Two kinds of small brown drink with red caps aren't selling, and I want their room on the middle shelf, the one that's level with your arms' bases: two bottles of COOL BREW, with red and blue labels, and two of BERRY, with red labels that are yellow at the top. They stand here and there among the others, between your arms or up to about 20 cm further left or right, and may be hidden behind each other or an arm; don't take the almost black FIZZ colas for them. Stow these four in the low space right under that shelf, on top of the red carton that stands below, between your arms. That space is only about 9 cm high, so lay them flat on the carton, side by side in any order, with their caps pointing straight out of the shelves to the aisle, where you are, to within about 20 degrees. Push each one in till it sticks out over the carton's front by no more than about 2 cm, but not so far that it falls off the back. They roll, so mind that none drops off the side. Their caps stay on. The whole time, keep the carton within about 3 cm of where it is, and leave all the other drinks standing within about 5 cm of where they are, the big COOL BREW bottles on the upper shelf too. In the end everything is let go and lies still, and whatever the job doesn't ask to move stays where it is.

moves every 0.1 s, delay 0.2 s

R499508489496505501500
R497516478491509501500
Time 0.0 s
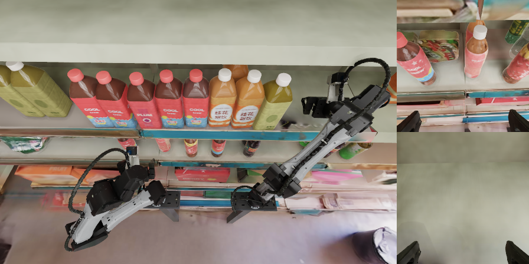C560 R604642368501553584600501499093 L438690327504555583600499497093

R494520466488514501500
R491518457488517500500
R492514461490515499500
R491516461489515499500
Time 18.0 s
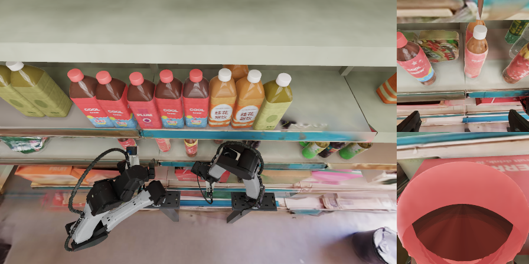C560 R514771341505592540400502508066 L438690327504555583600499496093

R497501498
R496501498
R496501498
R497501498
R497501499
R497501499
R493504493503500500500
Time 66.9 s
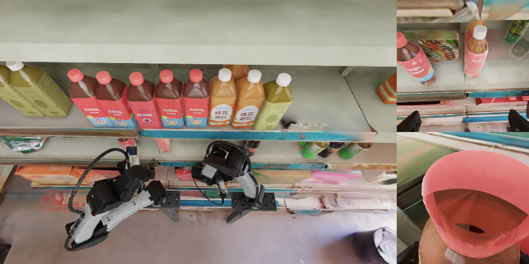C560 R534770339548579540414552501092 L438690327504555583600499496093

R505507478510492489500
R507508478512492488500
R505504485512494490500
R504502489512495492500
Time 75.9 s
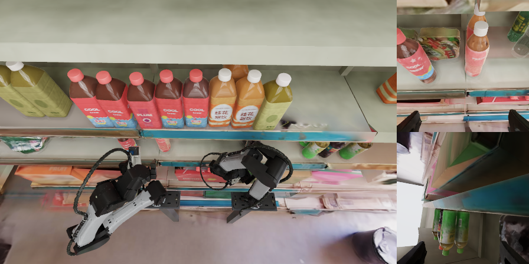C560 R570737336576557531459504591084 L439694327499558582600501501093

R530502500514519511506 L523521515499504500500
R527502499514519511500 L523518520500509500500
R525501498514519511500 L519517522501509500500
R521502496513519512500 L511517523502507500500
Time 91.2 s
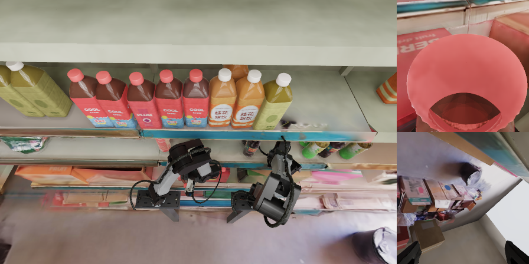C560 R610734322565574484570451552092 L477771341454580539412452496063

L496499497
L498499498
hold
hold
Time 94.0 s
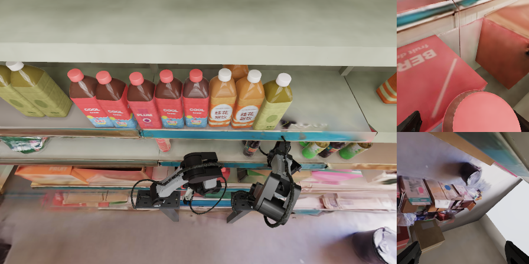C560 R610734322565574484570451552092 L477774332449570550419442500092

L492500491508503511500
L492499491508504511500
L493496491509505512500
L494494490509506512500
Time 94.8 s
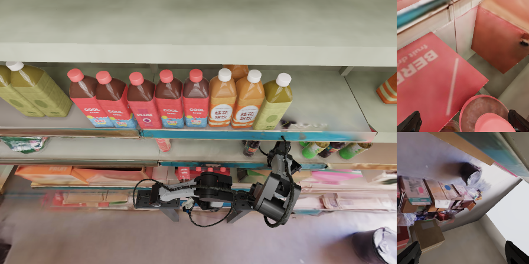C560 R610734322565574484570451552092 L480776324449555566426432500093

L482479495508503514460
L481484500505501511460
L482488514504500509460
L484492526503502506460
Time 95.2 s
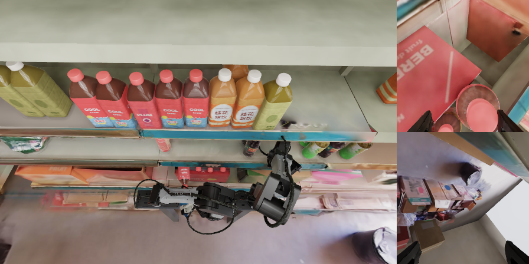C560 R610734322565574484570451552092 L480772321451546573431428499049

L487493539503503505462
L492495545502505503471
L496495540502506503471
L499496537502508503471
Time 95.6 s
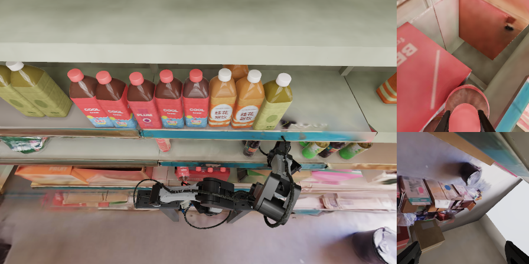C560 R610734322565574484570451552092 L475771329447544573433426496030

L502496533503510503490
L503495531503509503490
L505495527503508502490
L506495524503508502490
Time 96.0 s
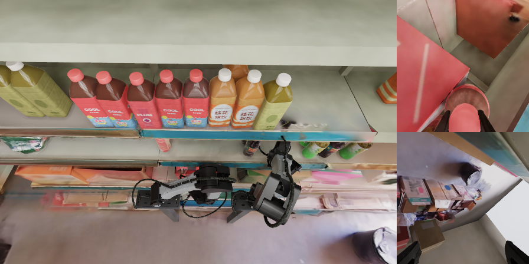C560 R610734322565574484570451552092 L473771338448544573434425498030

L506495519503507501490
L506496517503507501490
L506496516503506501490
L506496517503505501490
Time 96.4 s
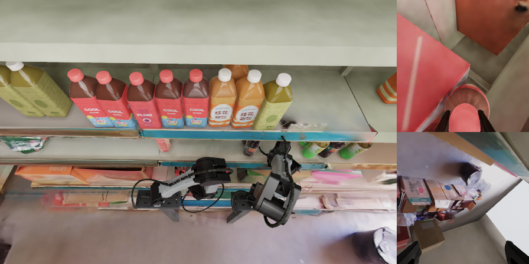C560 R610734322565574484570451552092 L473771342449544574435424500030

L507497517502504501490
L507497516502504501490
L507497512502504501490
L506497509502504500490
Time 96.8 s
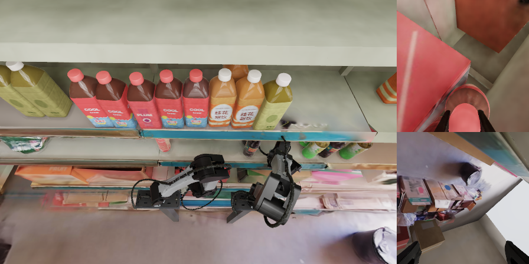C560 R610734322565574484570451552092 L473771345450544575435424501030

L506497507502503500490
L506497507503503500490
L506497507503503500490
L505497507503503500490
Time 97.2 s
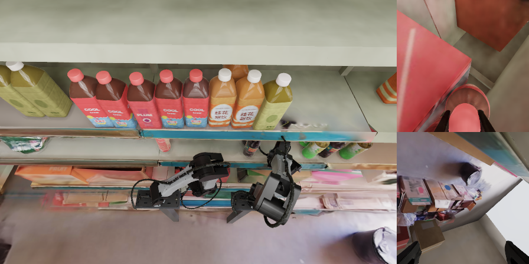C560 R610734322565574484570451552092 L473771346450544575436423502030

L504497506503502500490
L505497505502502499490
L504497503
L503497502
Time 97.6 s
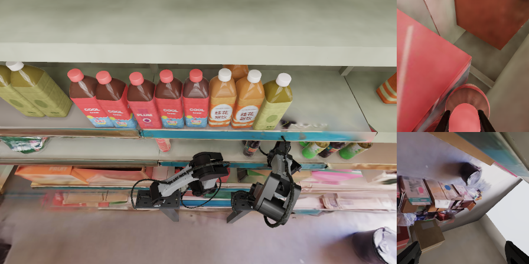C560 R610734322565574484570451552092 L473771347451543576436423502030

L503498502
L501498501
L500498500
L500498500
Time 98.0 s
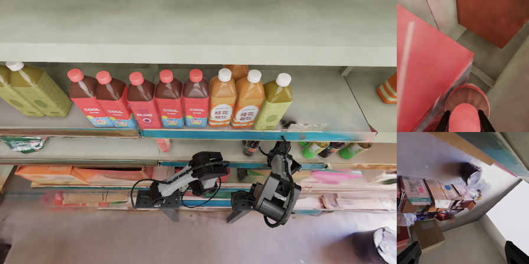C560 R610734322565574484570451552092 L474771347452543576435424502030

L499498500
L499498500
L499498500
L499498500
L498498500
L498498500
hold
L499499500501500501528
L499499500501500501528
L498499500500500501524
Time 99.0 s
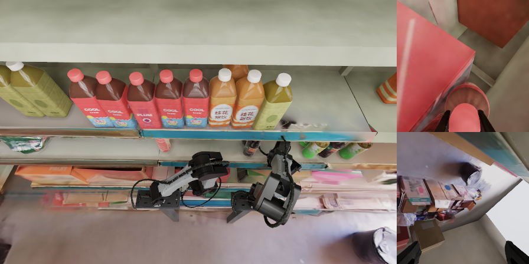C560 R610734322565574484570451552092 L475770348452543577435424502032

L495503497497498501500
L496503497497498501500
L497503497497498501500
L496503497497498501500
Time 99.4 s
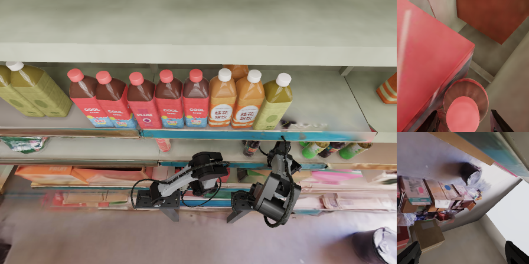C560 R610734322565574484570451552092 L475769348454541579435424501055

L496503491496498501500
L497504486496498501500
L501500480497497499500
L503497476497497498500
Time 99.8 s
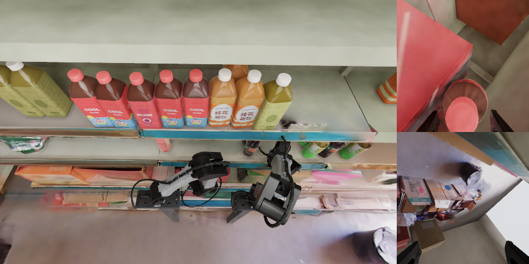C560 R610734322565574484570451552092 L475769348452541578436423501056

L509483471499494495500
L514469469500492493500
L521452477503491490500
L520441487505491490500
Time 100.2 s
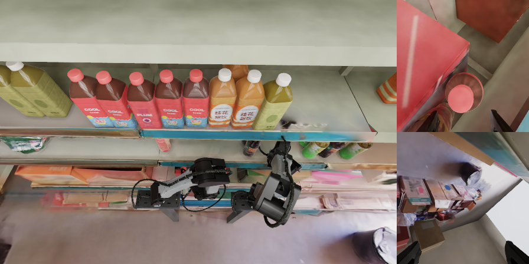C560 R610734322565574484570451552092 L480764341455541579433426501056

L510434502505490494500
L502432514504490497500
L491446524503491499500
L486462530503493501500
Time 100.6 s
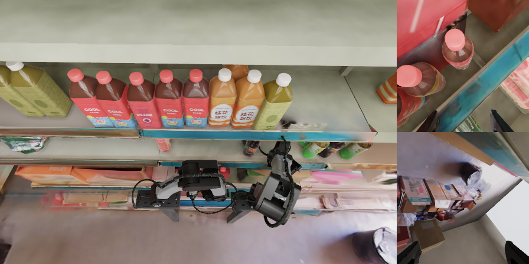C560 R610734322565574484570451552092 L489747340457543579424435494056

L486477528502496502500
L490486524502498502500
L496493515
L497497513500500501500
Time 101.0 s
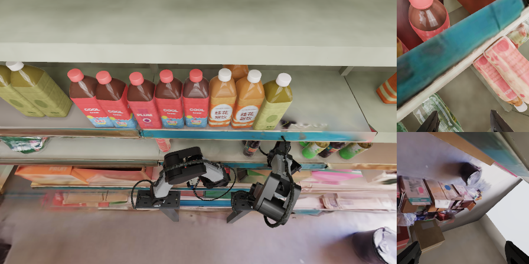C560 R610734322565574484570451552092 L485733350450540577424438483056

L498500512
L497500512
L498500511500499498500
L500501509
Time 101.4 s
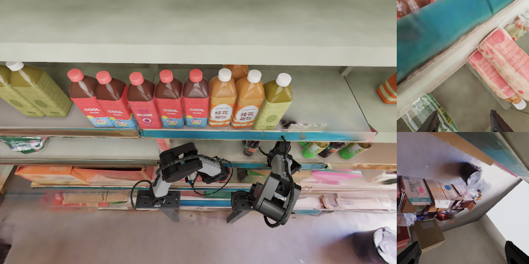C560 R610734322565574484570451552092 L483730354448538576426436482056

L500502509
L501502509500499498500
L501501509
L502503507
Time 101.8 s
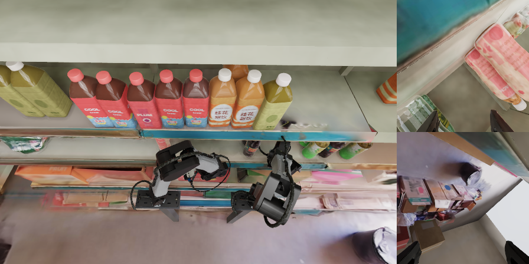C560 R610734322565574484570451552092 L482729357447538576426435481056

L504503505501500497500
L505503504501500496500
L505504503501500496500
L505504503501500496500
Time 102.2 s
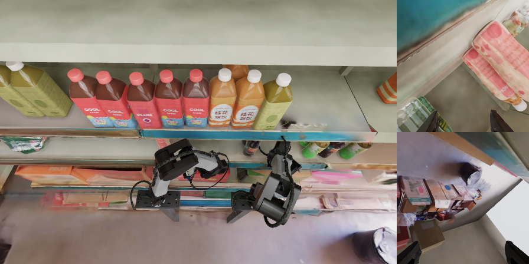C560 R610734322565574484570451552092 L481729358446537576427434481056

L505504502501500496500
L504503502500500497500
L502503501
L501502500
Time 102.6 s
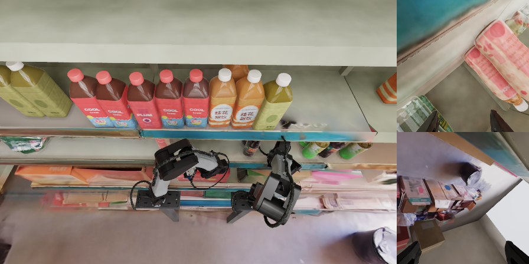C560 R610734322565574484570451552092 L482729358447538576426436481056

hold
hold
hold
hold
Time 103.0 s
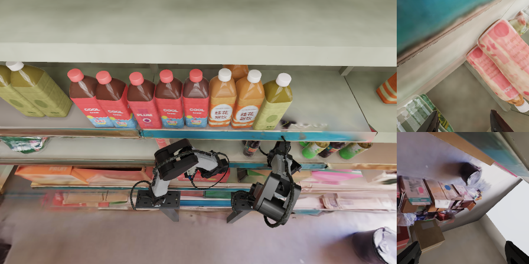C560 R610734322565574484570451552092 L482729359448538576425436481056

hold
hold
hold
hold
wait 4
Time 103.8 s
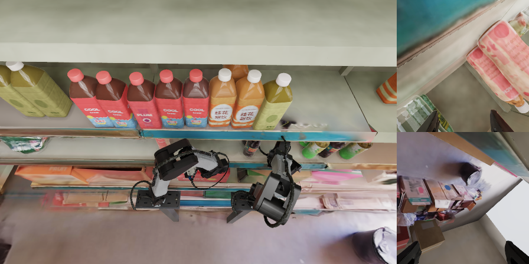C560 R610734322565574484570451552092 L482730359448539576425437481056

hold
hold
hold
hold
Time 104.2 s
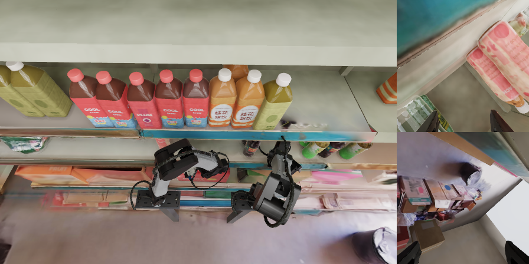C560 R610734322565574484570451552092 L482730359448539576425437481056

done
